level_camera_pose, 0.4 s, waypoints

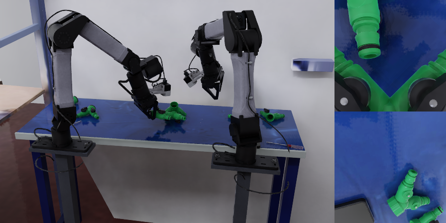R 193 479 1320, 28 95 13, 31 -22 92, 57. L -65 551 1268, 29 94 18, 49 2 -87, 34. Camera 610, 0 39 92, 100 0 0
R548620580528595513531478592057 L484638567529594518549502413034

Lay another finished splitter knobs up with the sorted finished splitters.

R524617574538581545472464589057 L463627581523594526572501430000
